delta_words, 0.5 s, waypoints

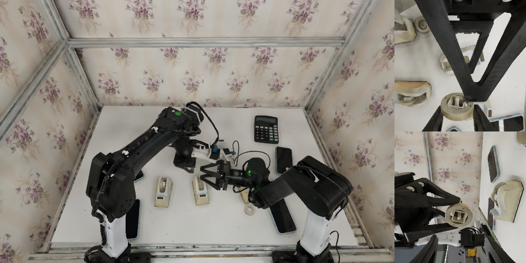R 30 717 398, -99 1 15, 1 100 -2, 57. L -13 704 419, 22 97 -6, -16 -3 -99, 37. Camera 870, 1 77 64, 100 -1 0

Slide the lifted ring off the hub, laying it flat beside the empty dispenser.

R right 5 away 3 tipaway 0 open 1 L close 7
